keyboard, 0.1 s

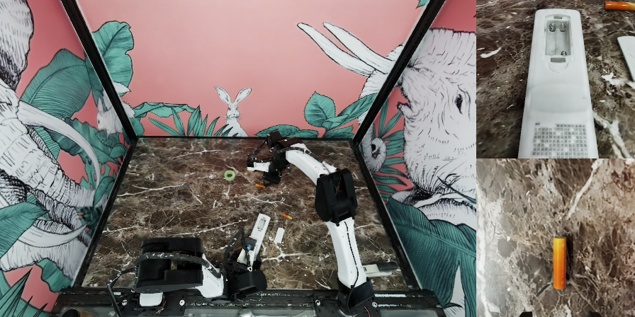R 132 833 571, -24 97 6, 29 2 96, 31. L 56 874 289, 35 50 80, 92 -2 -39, 48. Camera 889, 1 77 64, 100 -1 0

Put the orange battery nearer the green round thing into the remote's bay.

R> f6 x1 L> x15
